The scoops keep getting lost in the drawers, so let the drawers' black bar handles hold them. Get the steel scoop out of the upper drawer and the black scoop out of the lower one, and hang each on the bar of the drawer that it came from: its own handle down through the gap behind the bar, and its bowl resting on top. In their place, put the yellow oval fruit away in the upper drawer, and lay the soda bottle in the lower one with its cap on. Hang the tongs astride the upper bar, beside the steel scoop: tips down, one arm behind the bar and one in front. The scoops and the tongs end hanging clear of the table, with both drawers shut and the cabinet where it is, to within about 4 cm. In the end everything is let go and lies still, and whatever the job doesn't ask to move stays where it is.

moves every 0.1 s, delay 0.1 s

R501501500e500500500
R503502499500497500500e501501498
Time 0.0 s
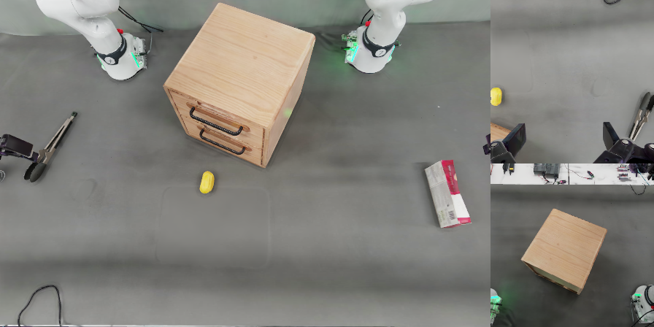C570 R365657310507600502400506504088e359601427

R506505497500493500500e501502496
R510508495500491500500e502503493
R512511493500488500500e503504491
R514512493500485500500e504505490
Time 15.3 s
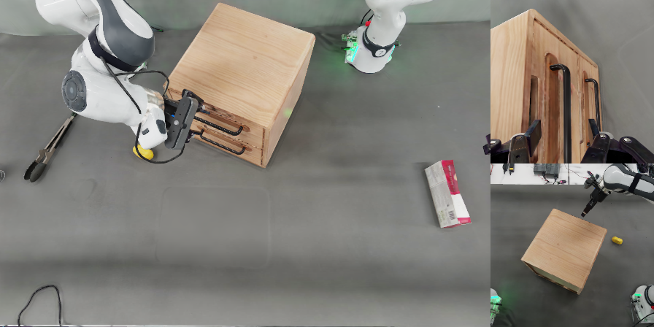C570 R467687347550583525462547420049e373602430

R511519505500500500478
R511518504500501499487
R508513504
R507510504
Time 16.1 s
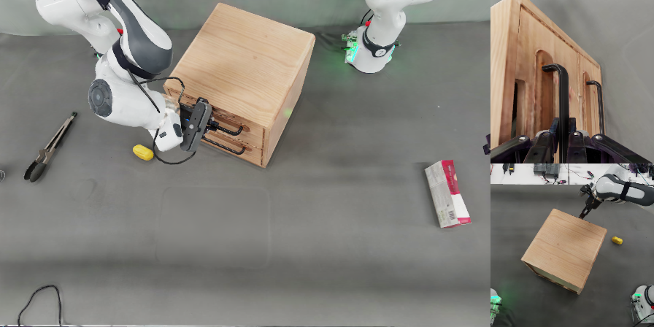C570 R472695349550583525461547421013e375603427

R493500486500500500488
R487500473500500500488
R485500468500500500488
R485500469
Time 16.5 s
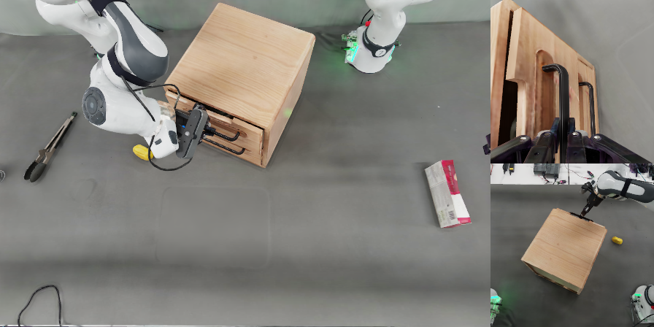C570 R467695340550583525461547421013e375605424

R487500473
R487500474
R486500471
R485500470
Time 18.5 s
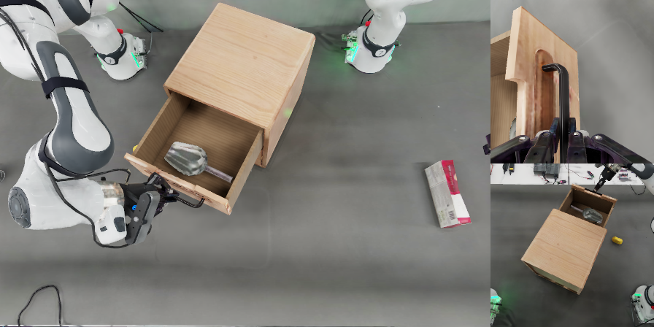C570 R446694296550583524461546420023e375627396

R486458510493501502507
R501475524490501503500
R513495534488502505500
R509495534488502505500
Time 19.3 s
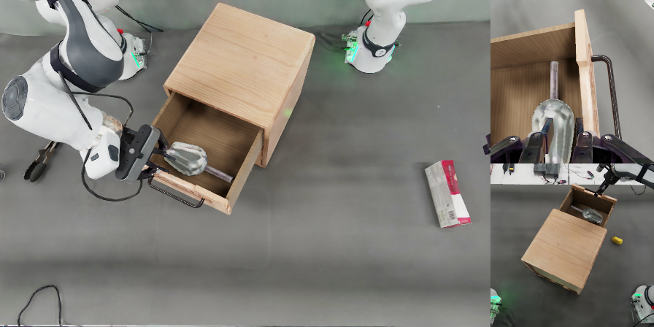C570 R446680317542591497455517412030e370602428

R503510533491502503500
R502513532492502502500
R503516527494501501500
R503514522495501501500
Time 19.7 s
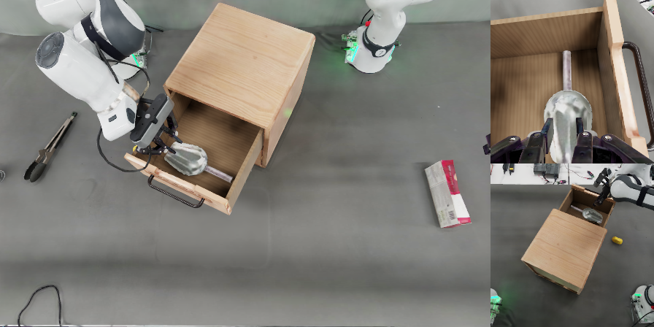C570 R448685330539591485453506412030e367598441

R502511517497501501500
R501506509
R501505507499500501500
R500506507498501501500
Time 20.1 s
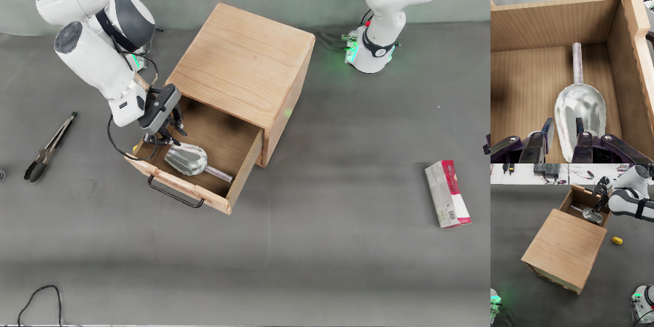C570 R449689335538591483453503412030e365597446

R501507510
R501505509
R499503505
R500503505499500500500
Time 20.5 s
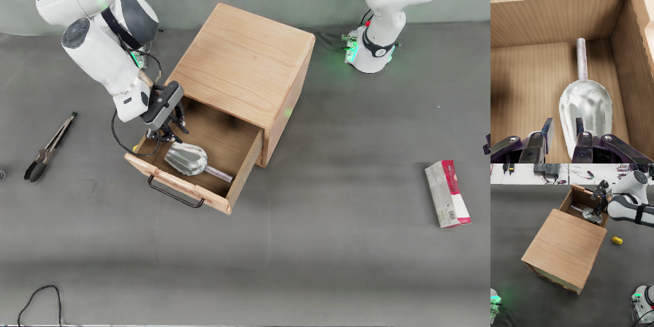C570 R449691338537591481452502412030e365596448

R501504507
R501504507
R500502504
hold
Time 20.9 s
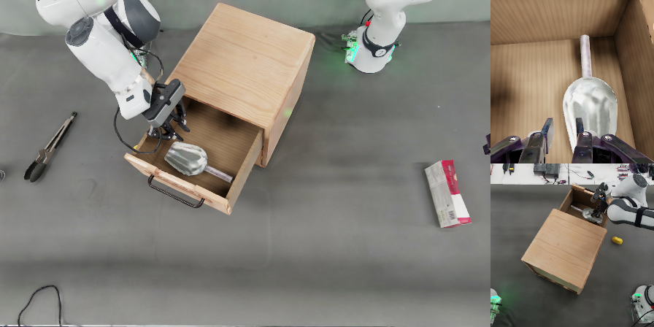C570 R450693340537591481452501412030e365596449

hold
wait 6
R505513498499501500500
R510525496
R514534494
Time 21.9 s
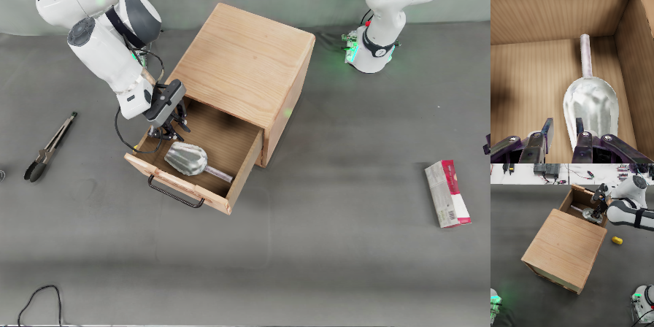C570 R451697340537591479451500413030e366597446

R514531492500502500500
R512527492
R513528493
R510522493
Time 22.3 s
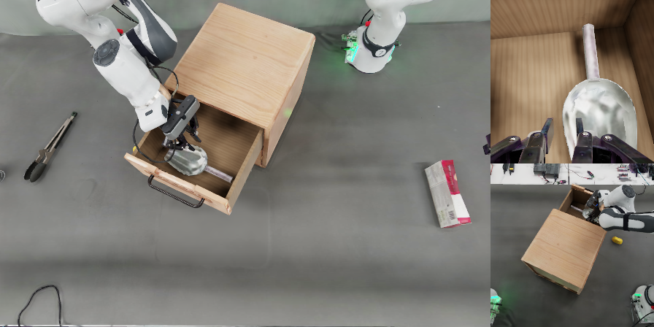C570 R457710338536591479450500414030e371599438

R507514494
R503504497500499500470
R501501499500499500470
R501500499500500500474
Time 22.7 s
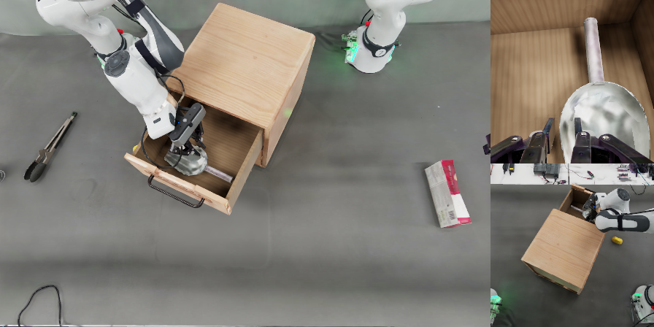C570 R458714337536591479450500413018e374600435

R501500499500500500483
R499504501501500501488
R499506502501500501488
R499483502501499502489
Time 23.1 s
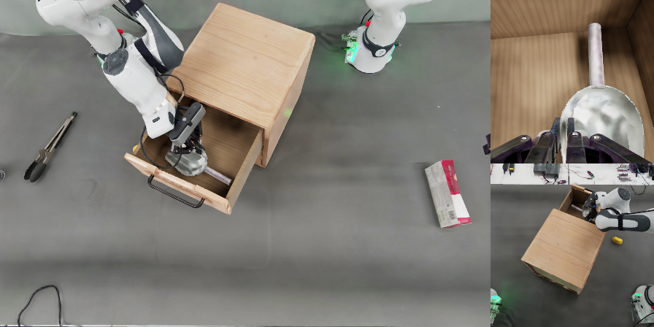C570 R459712336537590478450499414012e373600436

R499460501
R496449499498494507491
R493455493495489512494
R493468490494489514494
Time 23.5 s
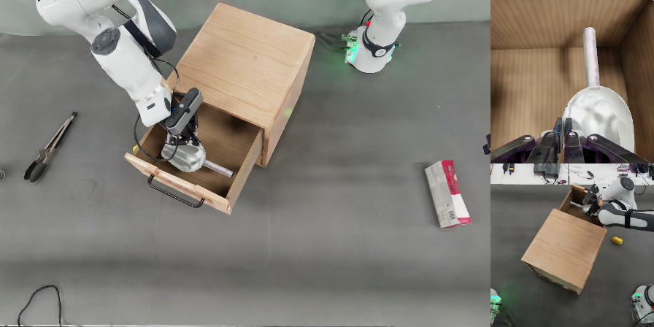C570 R457694336531592477459491409007e370598441

R495466489494489514494
R493465490494489514494
R492465491494489514494
R493469489494489513494
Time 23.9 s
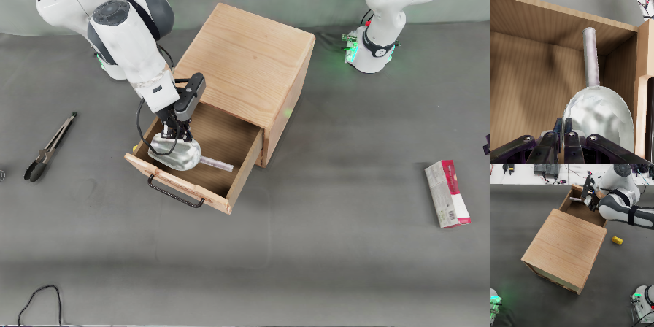C570 R455680332516595472478476405007e370598442

R493471489494489514494
R493474487494489514494
R493476486493489514494
R493479485493489513494
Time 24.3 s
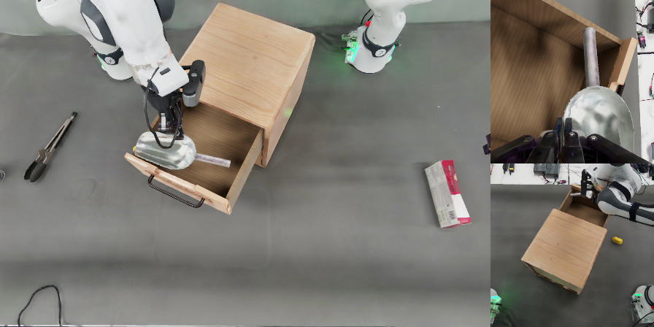C570 R452669327503593465501465406007e371598441

R493481485494489513494
R492483484494489514494
R492484483493489514494
R493485484493489513494
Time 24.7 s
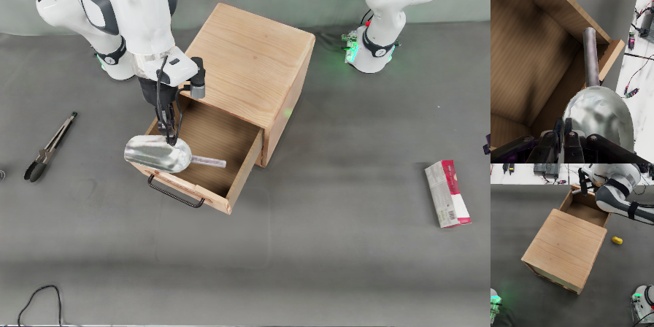C570 R450661321493589455525458413007e372599440

R493485484494489513494
R493486484494489514494
R494487484493489514494
R494488485493489513494
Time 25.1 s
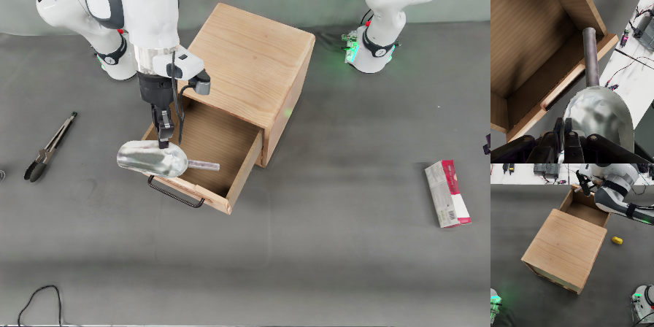C570 R447656315485582445548458423007e373599439

R494487484493489513494
R494489484493489513494
R495490484493489513494
R496491485493489513494
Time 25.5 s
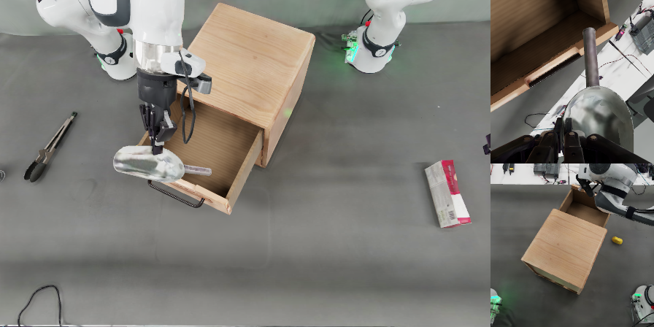C570 R445651310480573435568462437007e373599439

R495490485493489513494
R496491485493488513494
R495492485493488513494
R496495491495494507494
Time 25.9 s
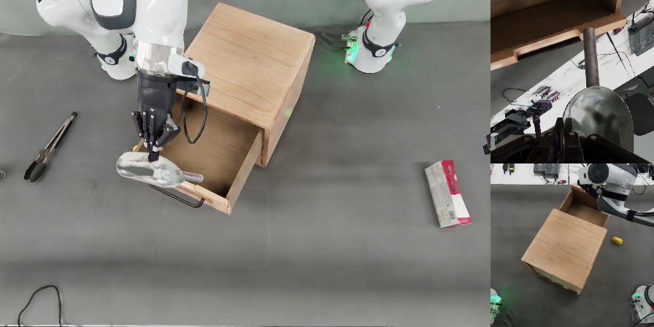C570 R445648304480562424585472455007e373599439

R497495492496495506494
R498493491496493508494
R497494491495493508494
R496497494497496504494
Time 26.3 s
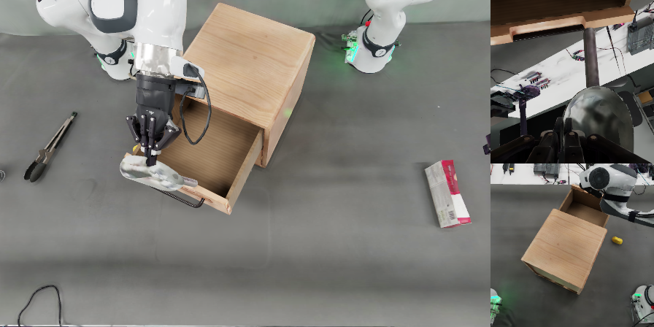C570 R444647301481556419591479464007e373599439

R497496495497497504494
R497494493497495506494
R497495491496494507494
R497496492496494506494
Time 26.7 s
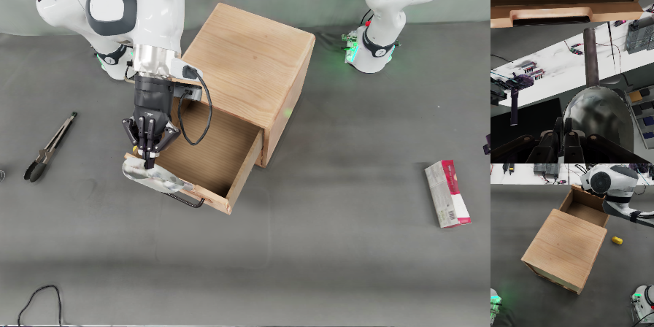C570 R444645299483552416595485471007e372599439

R497497495497497504494
R498498498
R498497499
R498497499
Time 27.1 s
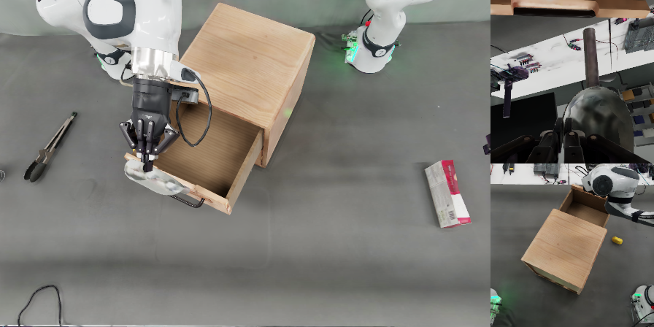C570 R444645298484549415596487475007e372599439

R498497499
R499499499
hold
hold
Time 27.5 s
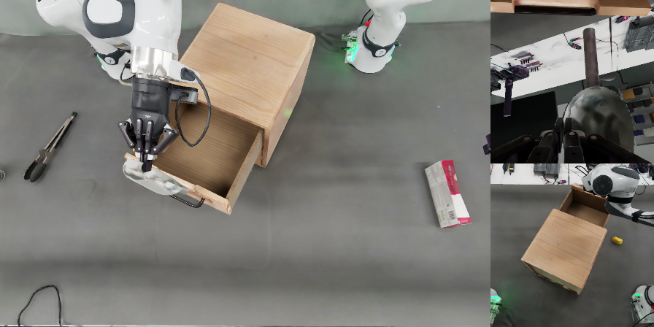C570 R443645298483549414596487474007e372599439

R502508499498496505494
R505516498495491511494
R505527501496493508494
R502529502498498502494
R502526503
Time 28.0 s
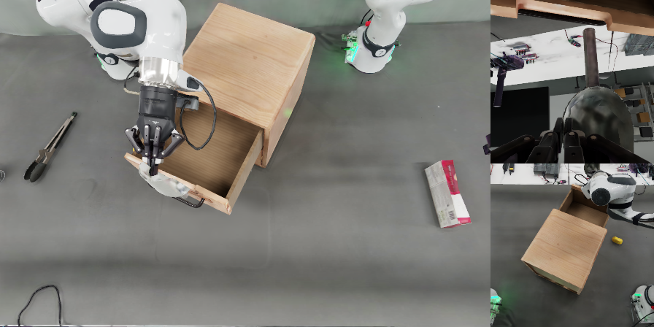C570 R445654298485543411598497482007e372599438

R502527503
R501529502
R500531501
R501533500
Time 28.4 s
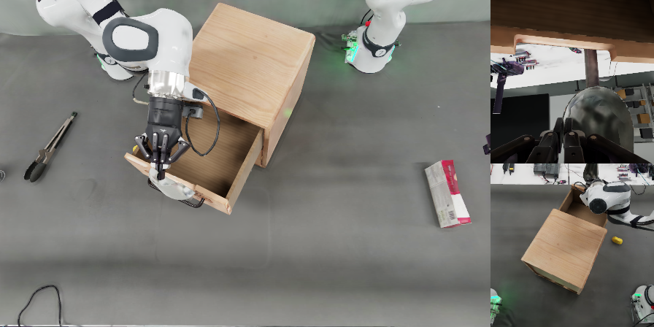C570 R445666299485543411598497482007e374600435

R501532500
R501531500
R500530500
R499522500
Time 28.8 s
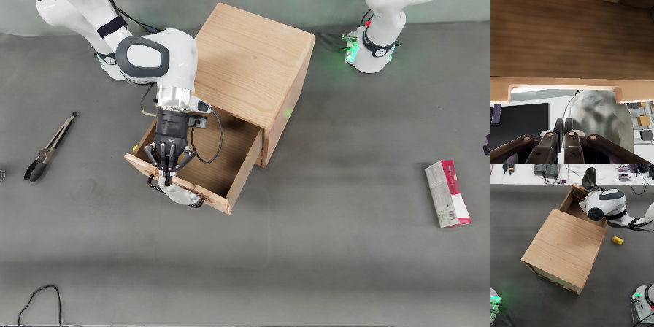C570 R445680299486543411598496483007e376602432

R500513500
R500505500
R500502500
R499502500501500500516
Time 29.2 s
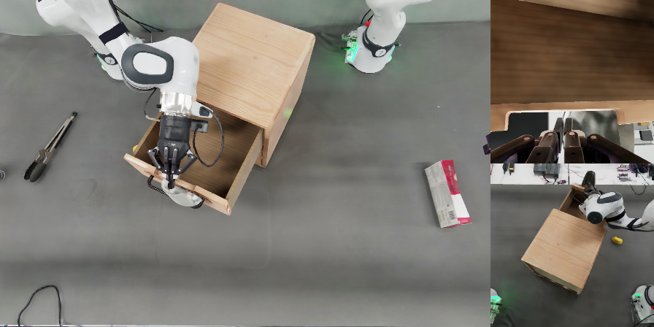C570 R446683299486543411598496483007e377603430

R499502500501500500516
R499502500501500500515
R500501501501500500506
R502493511
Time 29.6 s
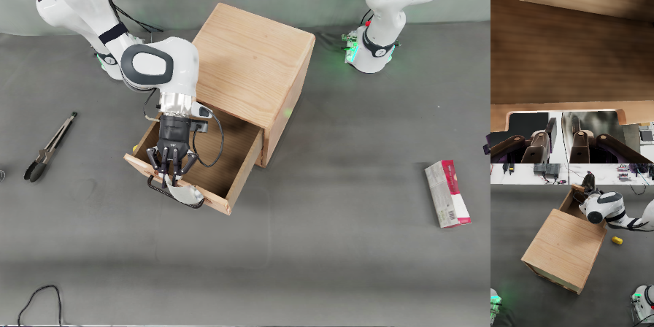C570 R445683299486543411598496483023e377602432

R503484522
R496471529500500500540
R488467528500501500540
R478463520500500500540
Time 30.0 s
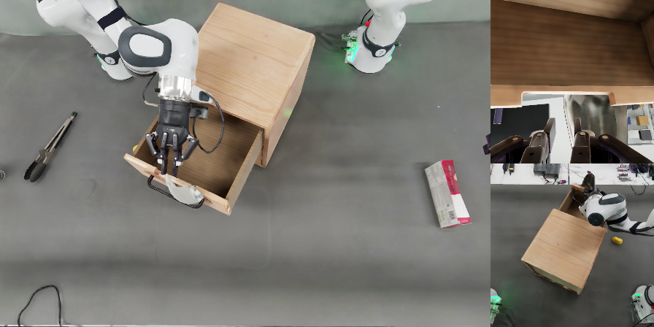C570 R444672308486543411598496483034e372599440

R473461516500500501537
R481477509501500500529
R494496504501500500520
R503508500501500500512
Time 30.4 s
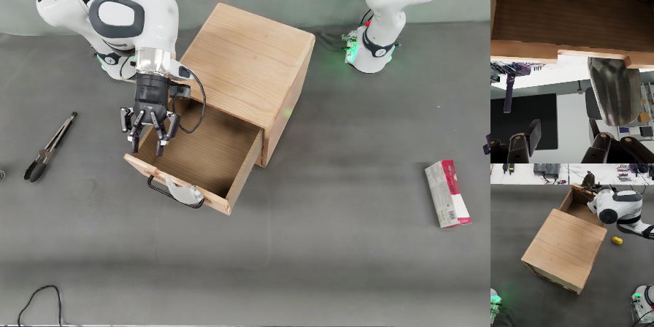C570 R438662313486544411598496483068e366596449

R501502499
R499496500
hold
hold
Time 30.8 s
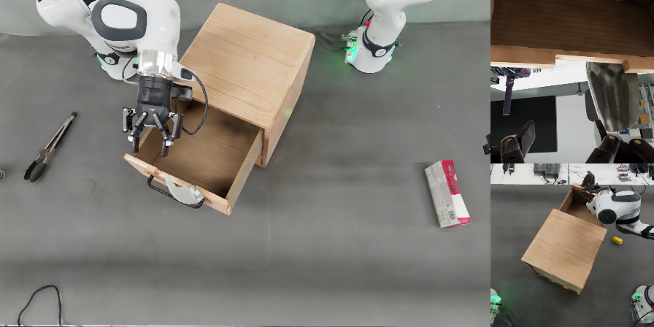C570 R438663312486544411598496483071e366596449

hold
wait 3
R496502502501501499500e499500502
R486507508503505495500e494499508
R472513518506510489500e488498518
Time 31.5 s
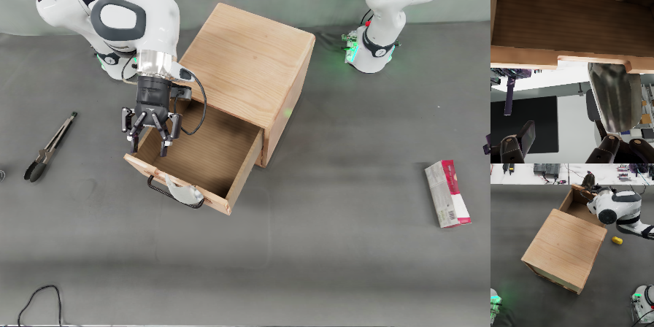C570 R435664313484546412598493479071e364596451

R461518528509513485500e482497527
R454523536510516481500e478499534
R453527540511518478500e477501537
R456529542511519478500e479503538
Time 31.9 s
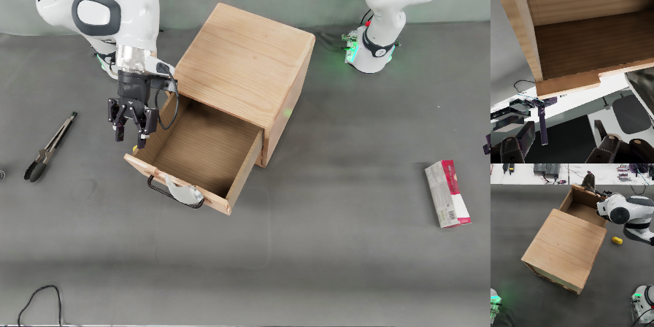C570 R416673327479562424584472454071e357596462

R461528542510519478500e480505537
R467526540508519479500e483507535
R475523535507516482500e486508530
R483517526505512486500e490507523
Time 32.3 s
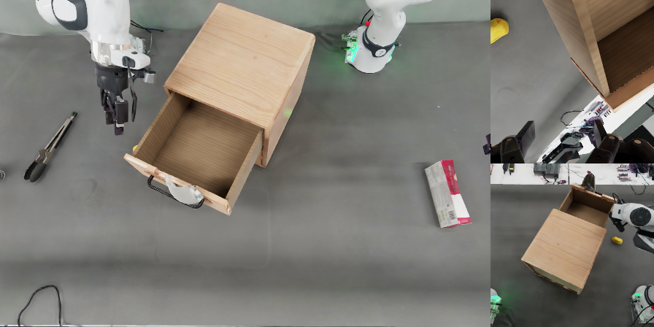C570 R401684343480577439557458429071e351598476

R492510514503507491500e494504513
R498504504501502496500e498501504
hold
hold
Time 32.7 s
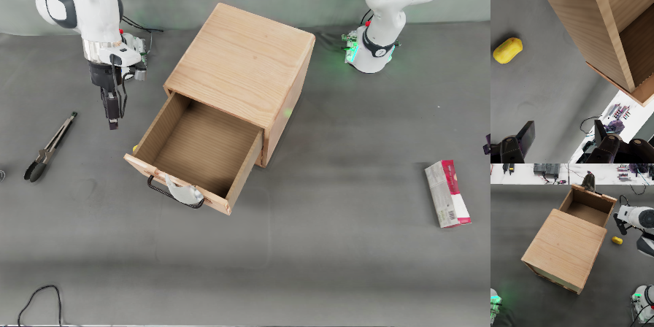C570 R399687347483579442549455425071e349599480

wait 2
R501505500502501499500e501499496
R501517501506505495500e505496488
R500533501511511491500e511493476
R500546500514517487500e516491465
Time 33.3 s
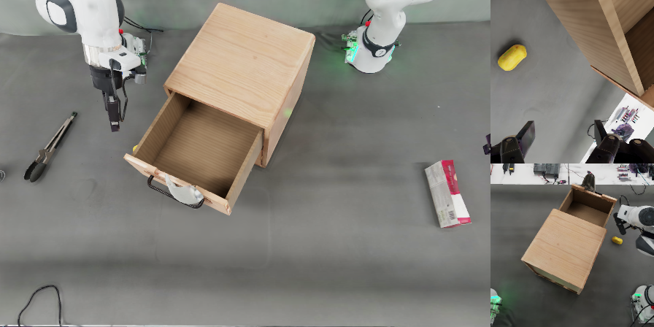C570 R399694348484585450539459417071e351598475

R500555502516522485500e518492457
R500559504517525485500e518494453
R499559506517527486500e518498451
R498556506516527487500e517501452
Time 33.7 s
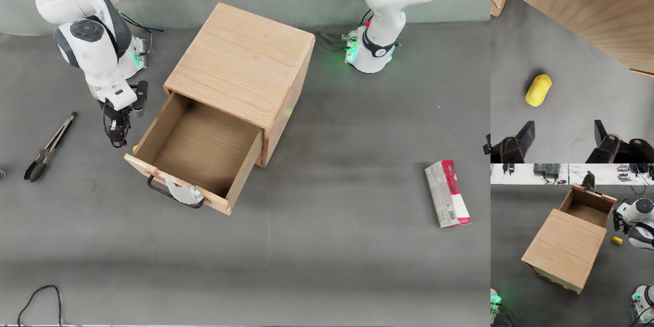C570 R397719350491597478496478403071e358596457

R496551507515526489500e514504456
R496542506512523491500e511505463
R498531505509518494500e508505472
R499518503505511497500e505504484
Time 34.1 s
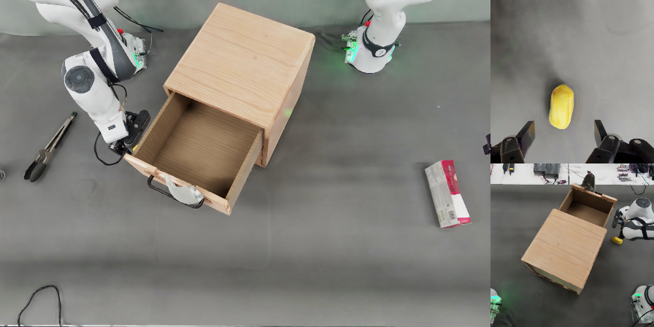C570 R395739353500600499461499408071e363597442

R501505501502504499500e502501495
hold
hold
hold
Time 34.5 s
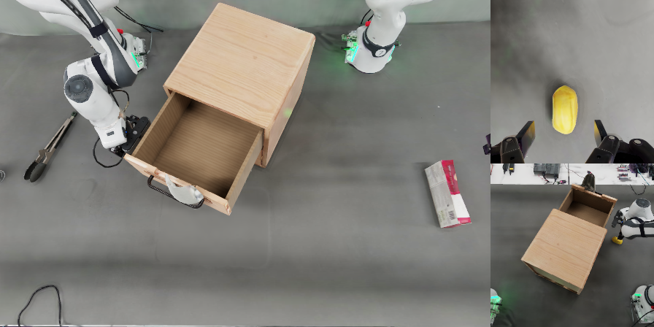C570 R395740353501600500458501409071e364598437

hold
R499511503500502500500
R498524505500505500500
R498533503499504500500
R500532500
R500527498
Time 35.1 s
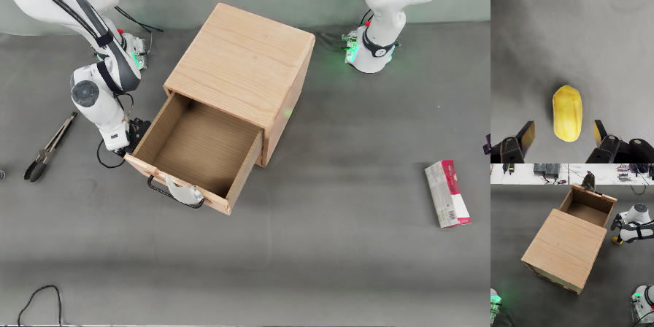C570 R395751355501600500453501412071e366600431

R500526499
R500520498
R500514498
R500505498
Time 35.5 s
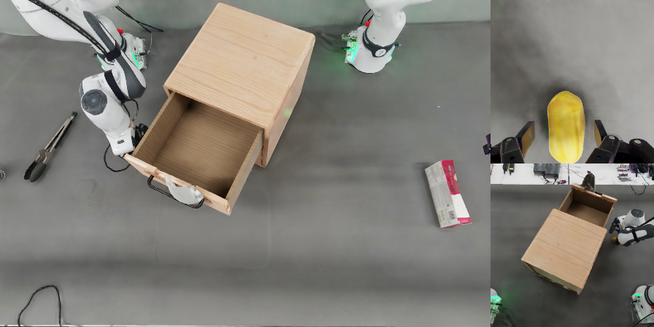C570 R395759355501600500453501412071e369603424

R499502499
R499500499500501500460
R499500499500501500460
R500500499500500500460
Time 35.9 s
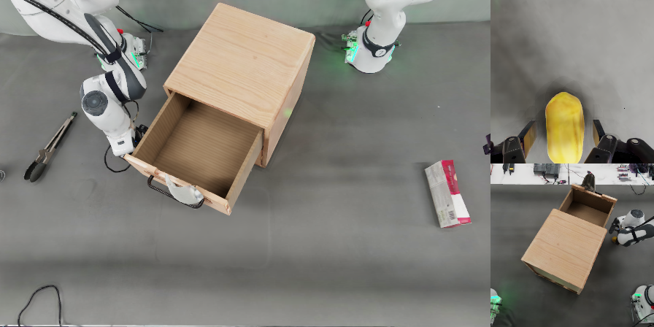C570 R394760355501600500453501412059e369604423

R501500500500500500460
R501500500500500500460
R500500500500500500460
R500477500500499500460
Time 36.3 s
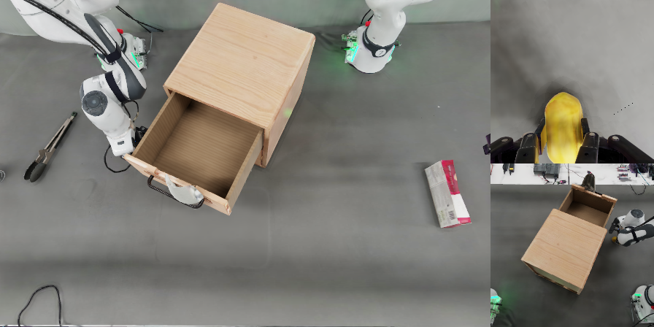C570 R394760355501600500453501412041e368602427

R500453500500499500460
R500437501500496500490
R499441503501493501490
R499449502501492501490
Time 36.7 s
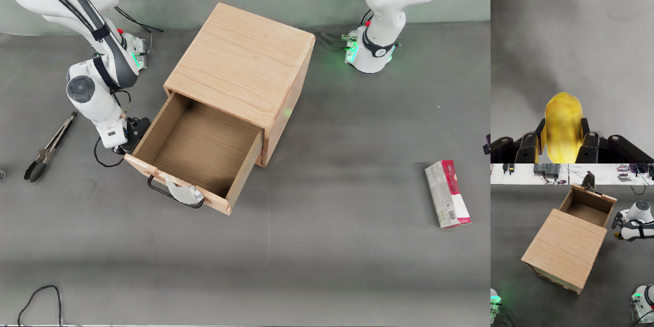C570 R395738355501600500458500409041e363598441

R499447500500492500490
R499444501500492500490
R499445503501492500490
R500445501501492500490
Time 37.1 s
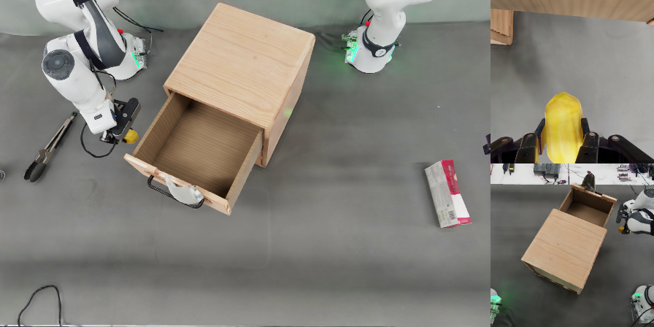C570 R395715355500600500470500405041e357596456

R500445500500493500490
R500445501500493500490
R500446501501492500490
R499446500501492501490
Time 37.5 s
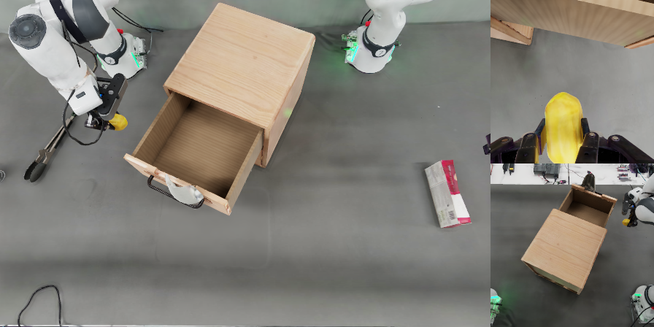C570 R395691355500600500481500402041e354596465

R499445500501492501490
R499468501500495500490
R499492501
R499508500
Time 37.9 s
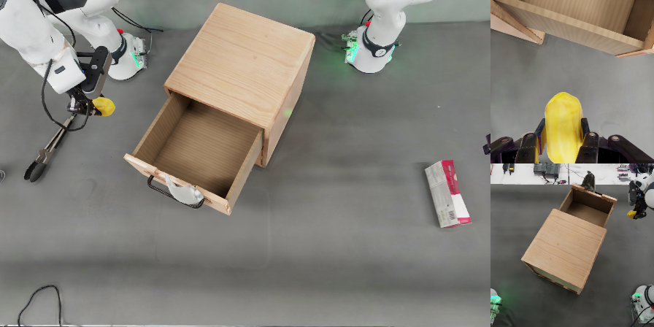C570 R394677355500600500488500401041e353596467

R501503499
R500498499
hold
hold
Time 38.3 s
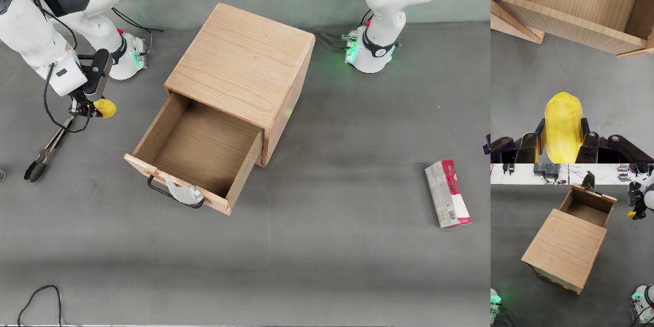C570 R395677355500600500488500401041e353596466

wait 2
R514500496
R529500491
R536501487
R533501486
R531499487
